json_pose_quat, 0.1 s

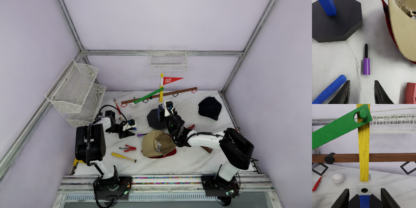R 377 13 250, 97 25 0, 25 -97 -1, 48. L 300 220 62, 15 -74 -66, -98 -18 -3, 38. Camera -130 74 885, 64 -2 -77, -1 -100 1
{"right": {"position": [0.377, 0.013, 0.250], "rotation": [0.093, -0.703, -0.087, -0.700], "gripper": 0.048}, "left": {"position": [0.300, 0.220, 0.062], "rotation": [0.255, 0.695, -0.588, 0.326], "gripper": 0.038}}

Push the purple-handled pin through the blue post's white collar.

{"left": {"position": [0.295, 0.217, 0.062], "rotation": [0.268, 0.692, -0.586, 0.325]}}
